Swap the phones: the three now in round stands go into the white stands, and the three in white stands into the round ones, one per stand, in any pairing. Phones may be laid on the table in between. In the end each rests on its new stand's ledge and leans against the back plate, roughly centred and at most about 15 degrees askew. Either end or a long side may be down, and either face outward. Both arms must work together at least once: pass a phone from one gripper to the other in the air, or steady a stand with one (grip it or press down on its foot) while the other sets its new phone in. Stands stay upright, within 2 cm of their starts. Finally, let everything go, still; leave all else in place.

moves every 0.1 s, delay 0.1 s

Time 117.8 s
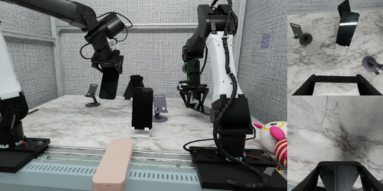C513 R557557442506599485592500539073 L467518440514572568597503477073

hold
R500506504502500500490
R500513507503500500490
R500519506
R500524503
R500521501
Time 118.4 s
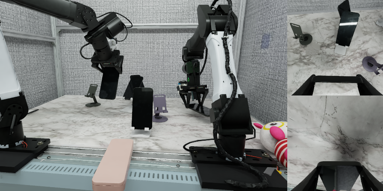C513 R557560443506599487592499539073 L467518440514572568597503477073

R500519501
R500517501500500500490
R501514500
R501515499
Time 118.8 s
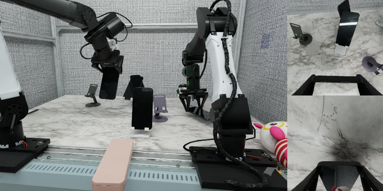C513 R557563443506599487592499539073 L467518440514572568597503476073

R500516499
R500514499
R500514498
R500514498
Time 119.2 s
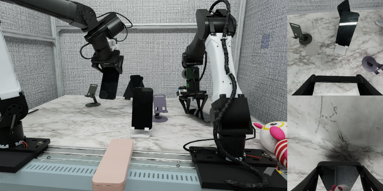C513 R557565443506599487592499539073 L467518440514572568597503476073

R500513498499500500490
R500513497
R500511498
R500510498
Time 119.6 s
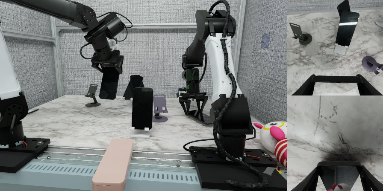C513 R557567443506599487592499539073 L467518440514572568597503476073

R500509498
R500508498
R500508497
R500508497
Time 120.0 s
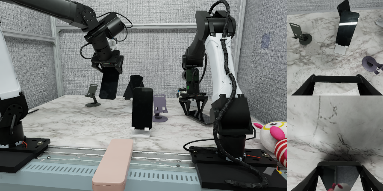C513 R557567443506599487592499539073 L467518440514572568597503476073

R500507497
R500504499
hold
hold
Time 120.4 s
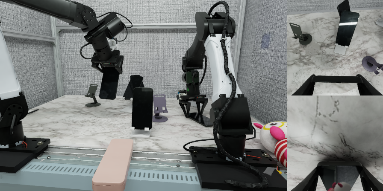C513 R557569443506599486592500539073 L467518440514572568597503476073

hold
hold
hold
R500499500499500500526
R500499500499500500526
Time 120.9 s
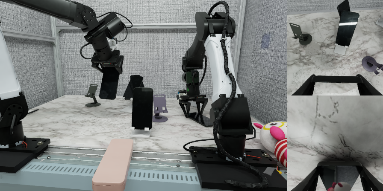C513 R557569443506599486592500539080 L467518440515572568597503476073

R500499500499500500518
hold
R500491495498500501500
R500483490495500501500
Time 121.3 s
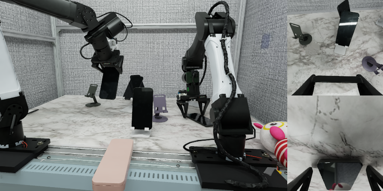C513 R557569442506599485592500539097 L467518440515572568597503476073

R499469495498502501500
R498458503503503501500
R493452502508507502500
R487447497511511503500
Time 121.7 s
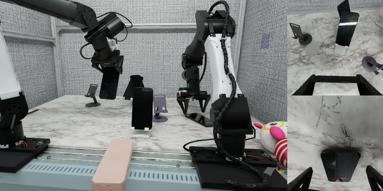C513 R557562441506598483592501538097 L467518440515572568597503476073

R477442486515514505500
R468441477516516506500
R460444467517517506500
R457447465518518505500
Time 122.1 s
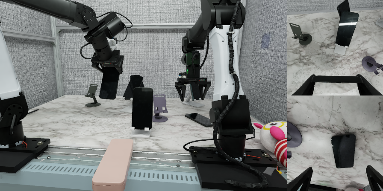C513 R550544436503600498596498527097 L467518440515572568597503476073

R457452464520520505500
R459455465521521504500
R460459465523521504500
R461461467525521503500
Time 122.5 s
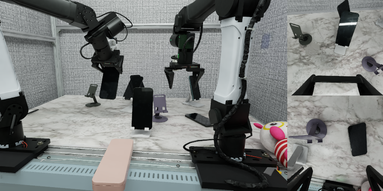C513 R535529423501599517599497515097 L467518440515572568597503476073

R465469471524521503500
R470475477523521504500
R478481483521520504500
R478485484521520504500
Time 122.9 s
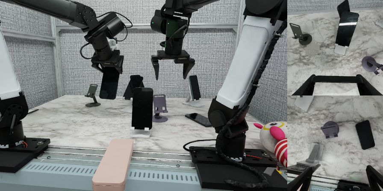C513 R522521412502593536600496505097 L467518440515572568597503476073

R477486483523519505500
R476487483523518505500
R477492484523516506500
R477496485523516506500
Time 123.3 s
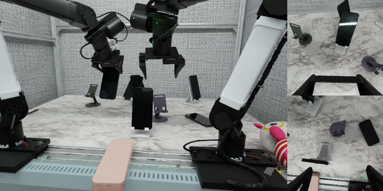C513 R511519403504586551600497497097 L467518440515572568597503476073

R478502486522514505500
R479507488520513504500
R484507492518512504500
R488506495516510504500
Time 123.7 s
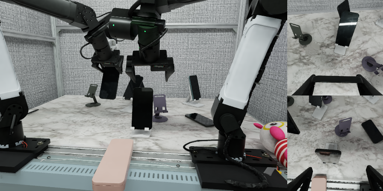C513 R502522395508578562600497492097 L467518440515572568597503476073

R490504497514508504500
R494501500512507504500
R496501501510505503500
R497501501509504502500
